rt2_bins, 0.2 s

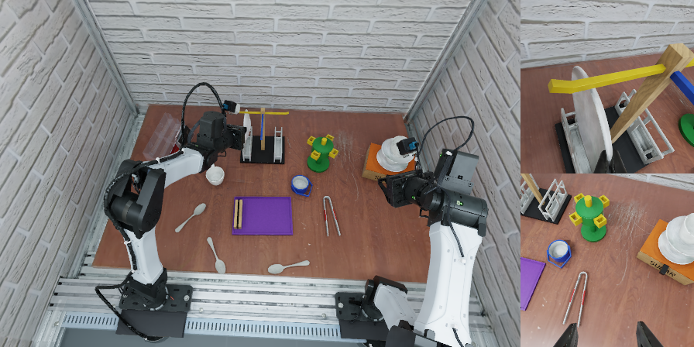R 252 -310 290, 68 21 -70, 29 -96 -1, 45. L 510 88 169, 77 -47 -44, -41 -88 23, 4. Camera -150 -5 932, 54 3 -84, 4 -100 -1

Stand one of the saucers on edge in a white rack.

0 128 128 128 128 128 128 133 128 127 126 132 129 135 255
